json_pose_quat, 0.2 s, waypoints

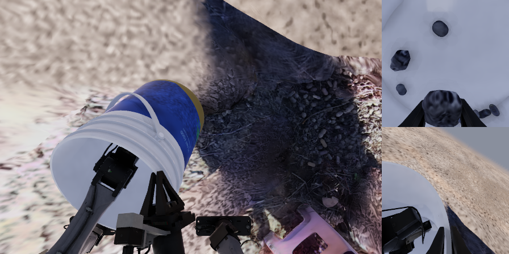R 295 -45 453, 97 17 -19, 24 -85 46, 10. L 386 2 131, 46 -29 -84, -63 -77 -8, 41. Camera 428 -104 948, -7 -1 -100, 0 -100 1
{"right": {"position": [0.295, -0.045, 0.453], "rotation": [0.099, 0.729, 0.253, 0.629], "gripper": 0.010}, "left": {"position": [0.386, 0.002, 0.131], "rotation": [0.058, 0.899, -0.335, 0.277], "gripper": 0.041}}

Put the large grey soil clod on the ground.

{"right": {"rotation": [0.100, 0.729, 0.252, 0.628], "gripper": 0.000}, "left": {"position": [0.356, 0.016, 0.183], "rotation": [0.061, 0.882, -0.352, 0.306], "gripper": 0.038}}
